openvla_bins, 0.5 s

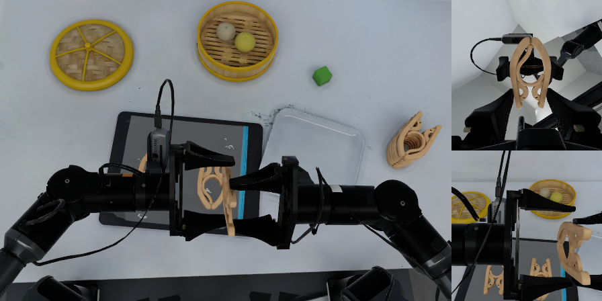R 16 78 558, -100 1 -8, -2 91 41, 63. L -3 61 591, 99 1 11, -6 91 40, 95. Camera 901, 5 -35 -94

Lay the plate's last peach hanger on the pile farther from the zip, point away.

128 128 128 128 128 128 147 129 128 128 128 127 129 157
